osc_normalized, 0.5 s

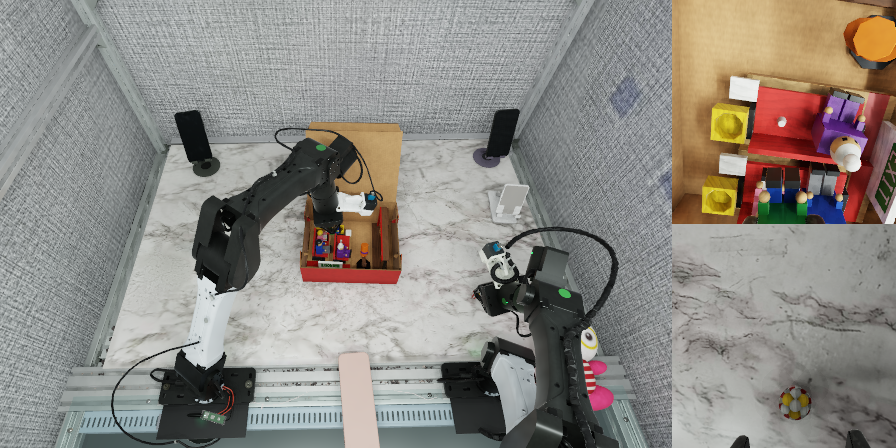R 178 -323 70, 49 12 -87, 25 -97 0, 41. L 345 30 104, -1 -13 -99, -100 -6 2, 20. Camera -144 30 856, 55 -1 -84, -2 -100 0

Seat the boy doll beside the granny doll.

[0.000, 0.000, 0.000, 0.000, 0.000, 0.000, 0.17, 0.010, -0.068, -0.063, -0.011, -0.011, -0.131, 0.80]
